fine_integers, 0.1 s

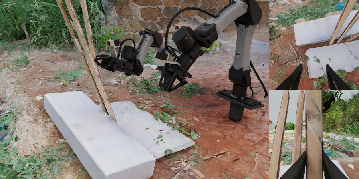R 611 24 332, 94 12 33, 12 -99 0, 39. L 429 315 266, 66 -3 -75, -5 -100 0, 61. Camera 905 1028 550, -41 -85 -33, -90 44 0
61118,2439,33218,-17546,-1072,-24807,3897,42884,31541,26593,29200,-687,11130,6098

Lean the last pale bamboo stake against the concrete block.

61506,2338,31338,-16899,-1226,-25197,0,42895,31561,26616,29212,-717,11129,6181
